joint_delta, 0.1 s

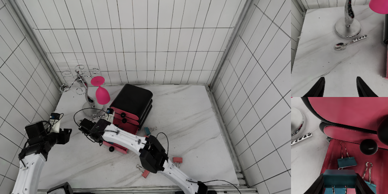R joints 63 146 140 -71 40 69, 339 125 104, 65 -13 -75, -19 -98 0, 49. L joints 21 57 39 -26 19 18, 294 359 156, 75 -7 -65, -8 -100 0, 55. Camera -115 -57 901, 65 -1 -76, -1 -100 0

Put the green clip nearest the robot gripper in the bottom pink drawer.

R496486463521496488456 L500500500500500500501
